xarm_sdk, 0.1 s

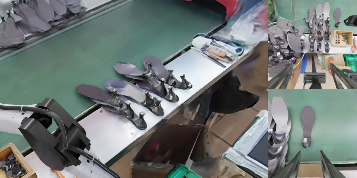R 555 -42 114, 58 -2 -81, -2 -100 1, 46. L 273 272 339, 49 -1 -87, 1 -100 2, 92. Camera -192 16 878, 51 -51 -69, -69 -72 1
right.set_servo_cartesian([555.0, -41.9, 114.1, 179.1, -35.7, -0.8])
right.set_gripper_position(423)
left.set_servo_cartesian([273.4, 271.5, 339.2, 178.9, -29.3, 1.0])
left.set_gripper_position(850)

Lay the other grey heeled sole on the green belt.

right.set_servo_cartesian([530.9, -123.1, 137.8, 176.9, -32.8, 7.3])
right.set_gripper_position(426)
left.set_servo_cartesian([273.4, 271.5, 339.3, 178.9, -29.3, 1.0])
